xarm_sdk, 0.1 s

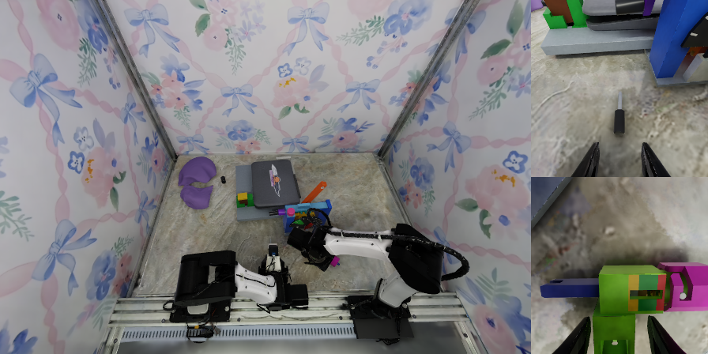R 167 -120 30, 17 -19 -97, -65 -76 4, 53. L 160 58 57, 87 1 -50, 0 -100 -2, 37. Camera -116 85 900, 62 -1 -78, -1 -100 0
right.set_servo_cartesian([167.4, -120.0, 30.1, 177.8, -14.8, -40.1])
right.set_gripper_position(485)
left.set_servo_cartesian([160.1, 57.8, 57.1, -178.2, -60.1, -1.3])
left.set_gripper_position(342)

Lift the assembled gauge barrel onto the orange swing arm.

right.set_servo_cartesian([171.1, -121.6, 20.9, 178.4, -14.4, -40.2])
right.set_gripper_position(491)
left.set_gripper_position(341)
